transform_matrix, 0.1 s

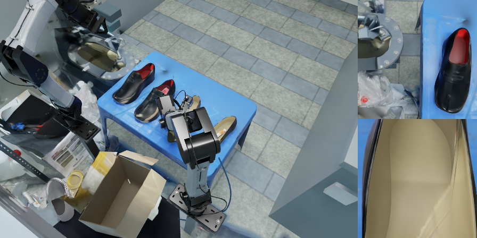R 272 -65 24, 62 6 -78, 7 -100 -2, 73. L 275 353 318, 49 -1 -87, 1 -100 2, 92. Camera -226 -368 943, 45 29 -84, 57 -82 2
right matrix: 0.781 0.070 0.620 0.272 0.045 -0.997 0.055 -0.065 0.623 -0.015 -0.782 0.024; gripper: 0.073
left matrix: 0.871 0.006 0.492 0.275 0.014 -1.000 -0.012 0.353 0.492 0.018 -0.871 0.318; gripper: 0.092

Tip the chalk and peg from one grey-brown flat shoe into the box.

right matrix: 0.773 0.044 0.633 0.277 0.039 -0.999 0.022 -0.071 0.633 0.008 -0.774 0.023; gripper: 0.092
left matrix: 0.870 0.007 0.493 0.275 0.015 -1.000 -0.012 0.353 0.493 0.018 -0.870 0.318
